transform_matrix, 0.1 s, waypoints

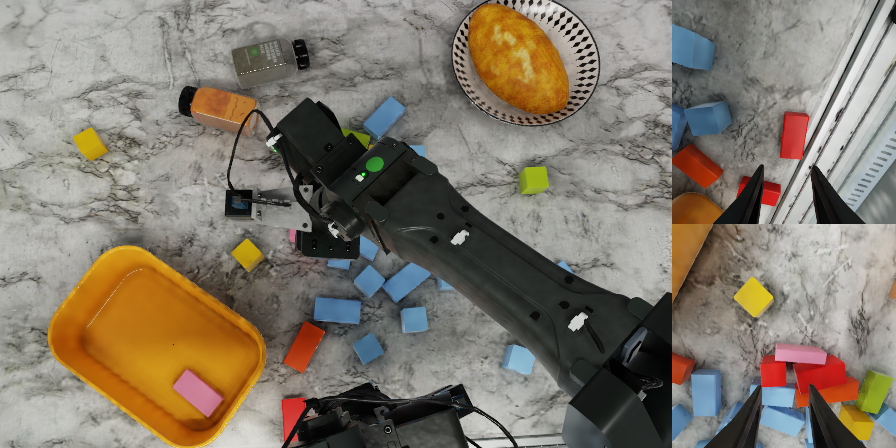R 329 18 72, 10 30 -95, 99 -8 8, 39. L 85 -39 68, 3 -17 -98, -94 -34 3, 41. Camera 152 -3 749, 25 -1 -97, -6 -100 0
right matrix: 0.053 0.993 0.104 0.329 0.952 -0.082 0.297 0.018 0.303 0.083 -0.949 0.072; gripper: 0.039
left matrix: 0.342 -0.939 0.031 0.085 -0.924 -0.342 -0.173 -0.039 0.173 0.030 -0.984 0.068; gripper: 0.041

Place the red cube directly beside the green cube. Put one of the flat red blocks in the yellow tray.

right matrix: 0.050 0.997 0.062 0.320 0.958 -0.066 0.280 0.019 0.283 0.046 -0.958 0.053; gripper: 0.038
left matrix: 0.242 -0.969 0.054 0.084 -0.945 -0.248 -0.212 -0.057 0.219 0.001 -0.976 0.046; gripper: 0.042
